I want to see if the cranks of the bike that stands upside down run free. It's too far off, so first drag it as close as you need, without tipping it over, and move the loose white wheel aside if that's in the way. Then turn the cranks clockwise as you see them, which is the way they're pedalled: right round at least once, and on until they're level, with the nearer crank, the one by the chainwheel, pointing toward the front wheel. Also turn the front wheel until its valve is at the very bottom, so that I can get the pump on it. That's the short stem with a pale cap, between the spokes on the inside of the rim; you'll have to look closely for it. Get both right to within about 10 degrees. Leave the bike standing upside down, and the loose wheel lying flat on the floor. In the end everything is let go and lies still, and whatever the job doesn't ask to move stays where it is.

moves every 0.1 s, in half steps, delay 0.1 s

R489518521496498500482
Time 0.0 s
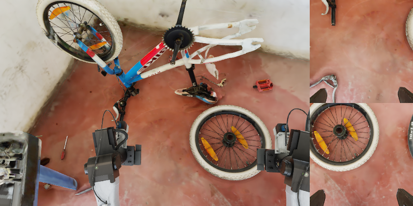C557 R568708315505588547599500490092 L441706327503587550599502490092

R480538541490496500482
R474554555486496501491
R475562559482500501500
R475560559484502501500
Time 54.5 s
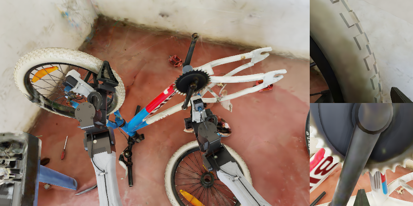C557 R503694370480502598598500520000 L432639376502470595583448482072

R413454484508498500500 L500502500500500500492
R425442485510498500500 L498502500500500500492
R437434487512500497500 L498502500500500500492
R443430489512500497500 L498502500500500500492
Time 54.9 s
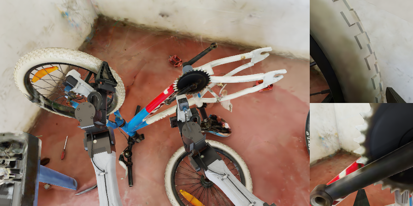C557 R490686369480497598598502520000 L431639376502470595583448482060

R460422492514500497500 L506514500496502510492
R472414493516502497500 L518526497495506520492
R484412495516502497500 L526536497493508528492
R500410494516502497500 L534546494491512532492
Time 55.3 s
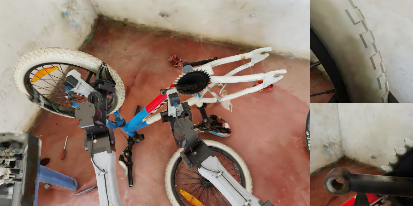C557 R484674370478490597598502522000 L431641377502472596586451484048

R514410497516502497500 L532546489494510534492
R522414499516502497500 L530546489494510536492
R540420504514502497500 L526546489494508536492
R558430509512502495500 L523544487494508538495
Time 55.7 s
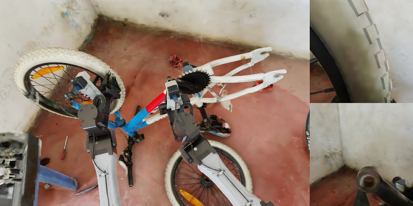C557 R485659370479481596598502522000 L435648377511477597591463481044

R565438511512502495500 L521546487494506538495
R573450511510502496500 L521546487494506540506
R580462508508502496500 L519548487494508540500
R584470506506502496500 L517546485494508540500
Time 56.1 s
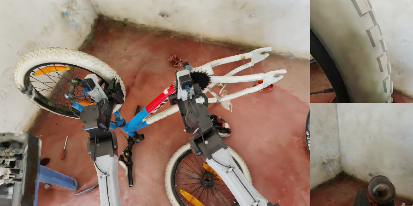C557 R494651373478476595597501523000 L438655376516484597595476481043

R592480500 L515546485494508542500
R600490495500504500500 L513548485494508542500
R604502495 L511546485496508542500
R602524495494506500500 L507544484496506542500
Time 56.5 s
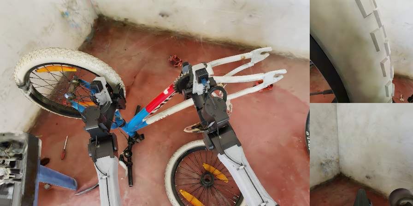C557 R506648375476475594597499524000 L439662376520493598597491479043

R592546498490506498500 L505544484496506542500
R582558500488504497500 L503542484496506540500
R568576501486504497500 L501542484498506540500
R558590501482504497500 L499540482498506540500
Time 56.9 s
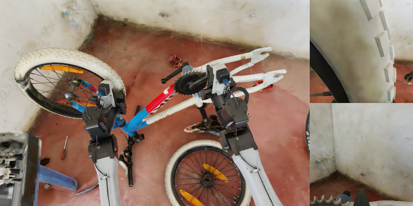C557 R520652375477476594597499523000 L439670376522502598597507478042

R546596502480504497500 L497538482498504538500
R532578503484504499500 L499524482499504530500
R520574501484502499500 L499518482501504528500
R512572499484502499500 L499514482501504524500
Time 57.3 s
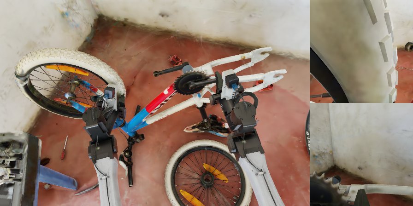C557 R526661375477481596597499523000 L438677375522509597595520477042

R508574500484504497500 L499512482501504524500
R506570500486504497500 L501508482503504522506
R504566500486502497500 L501506482503504518500
R504564500486502497500 L501504484503504516500
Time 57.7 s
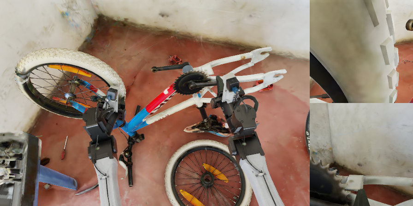C557 R527666375478484596597500523000 L437680375521513597593527476042

R502560500486502497500 L503502482503504516500
R502560500486502497500 L503502484503504516500
R502562500486502497500 L503500482503506516500
R502560500486502497500 L503500482505506514500
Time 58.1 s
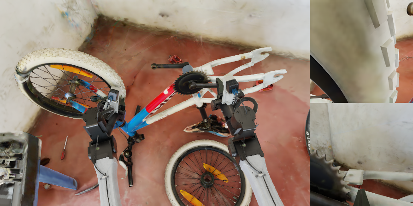C557 R527669374478486596597500523000 L436681375520515597592531476041

R502556500486502497500 L505496484505506512500
R502550500488502497500 L507494484504506510500
R502548500488502497500 L507492484504506508500
R502546500488502497500 L507492484504506508500
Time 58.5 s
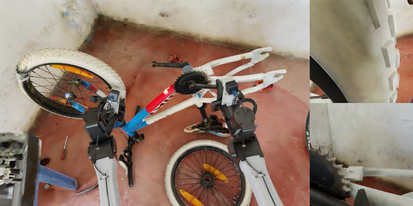C557 R527671374478486597597500523000 L435682375520516597591533476041

R502546500488502497500 L507490484504506508500
R502546500488502497500 L507490484506506508500
R502538502490502498500 L507490484506506508500
R500526502494502498500 L507490484504506508500
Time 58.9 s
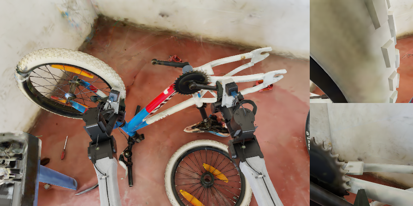C557 R527674374478489597597500523000 L435683375520516597591533476041

R502516502 L509488484504506506500
R502508502 L509486484506506502500
L509484484506506502500
L511482483504504500500
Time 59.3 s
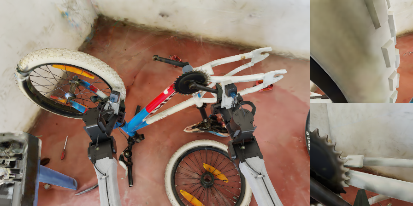C557 R527676374478491597597500522000 L435684375520516597590536476041

L511482483504504500500
L511480483504504500500
L511480483504504500500
L511480483504504500500
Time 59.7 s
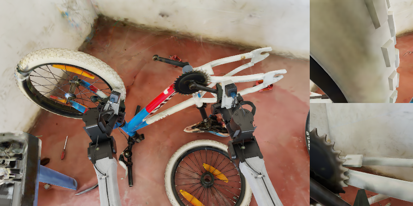C557 R527677374478492597598500522000 L435684375520516597590536475041

R484526497496500498500 L508488490502502500540
R470552491490500498500 L506496494502502502540
R463568490488502497500 L498510504498498500524
R443566489488500497500 L493522512494496496505
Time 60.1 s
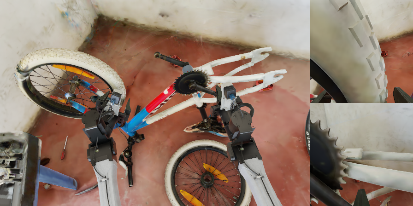C557 R527681374480495598598501520000 L436681373522514597588540474081

R431554485492498496500 L491526514492494494500
R425540483496498498500 L491526514492494494500
R417526484 L491526514492494492500
R407514486500496500500 L491526514492494492500
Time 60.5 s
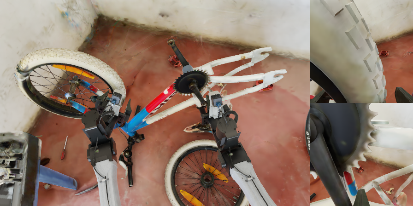C557 R518692372482502598598500518000 L436681373522514597587541474085

R405508486 L491526514492494492500
R401490488 L489526515492494492500
R401470488506496502500 L491522512494494492500
R401450490510496504500 L492516508494496494500
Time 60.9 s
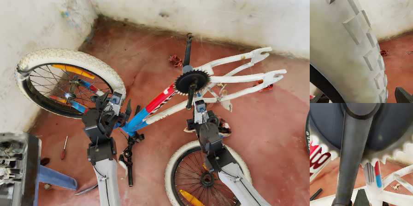C557 R505697370482505598598499518000 L436682374522515596588540474085

R413432490514496505500 L495508472496496496500
R428424491516496505500 L495502440
R438420493516496505500 L498490414
R454428494514496505500 L497468428508500502500
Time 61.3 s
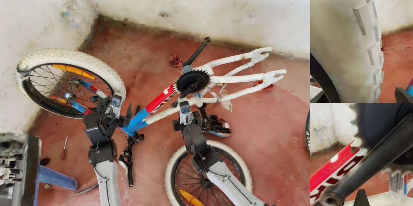C557 R493693369482503598598498518000 L435688371520521596590535474085

R460424494514494507500 L503456426512498499500
R460420494516494507500 L509466424508496496500
R462422494516494507500 L507476430506496494500
R466420492516494507500 L510454452511486485500
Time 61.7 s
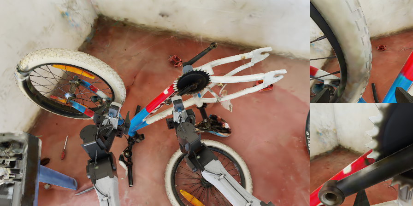C557 R488688369482500598598498518000 L435683359517517597591535477085

R472422491516494507500 L511444473513478477500
R476426493514496507500 L511438485513472467500
R478430493514496507500 L510428490516470463500
R482438491512496507500 L501410488518476457500
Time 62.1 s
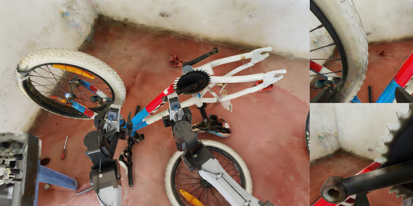C557 R486684369481498598598498519000 L438678356511513599596525486085

R484446491512494505500 L495392486522482453500
R486450491512494505500 L495382484524488451500
R486450491512494507500 L500394490520492449500
R486450491510494508500 L498404494518494447500
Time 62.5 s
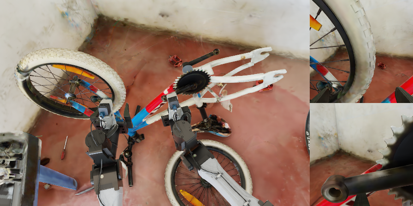C557 R485683369481497598598497518000 L438666355503504600600504497085

R486450491510494508500 L494406494518494447500
R488454491510496508500 L497420520516496455500
R492468492508496506500 L500436542513498467500
R498482496 L502456544509500478500
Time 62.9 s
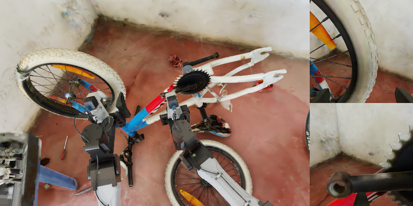C557 R484678369481494598598499519000 L437656358500497600598480500085

R500492498 L504468542507500488500
R500494498 L505462532512500495500
R500494500 L509456526514500499500
R500494500 L507460522510500502500
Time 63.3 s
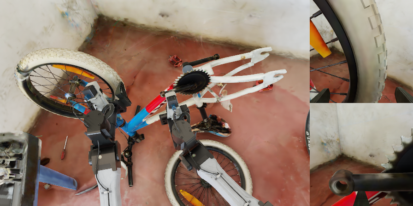C557 R484677368480492598598499520000 L436657368499498600596472501085

R500496500 L506462510510500502500
L506462506510500504500
L508460504510500504500
L508460506510500504500
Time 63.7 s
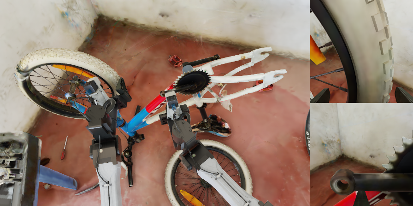C557 R483677368480492598598500520000 L436657372498498600596471501085

L508462508510502502500
L506464508510502502500
L508462508510502504500
L508462502510502504500
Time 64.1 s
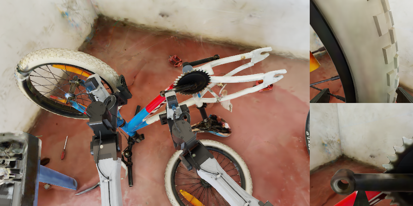C557 R483677368480492598598500520000 L436657375498499600596471501085

L508460496512502503500
L508460492512502503500
L508462490510502504500
L508466490508502502500
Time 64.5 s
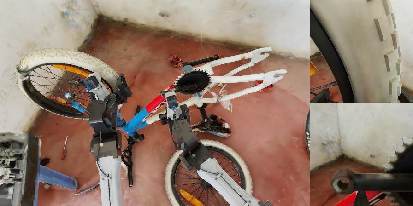C557 R483677368480492598598500520000 L436657376498498600596471501085

L510466490508502502500
L508470492508502502500
L506482494
L502490496
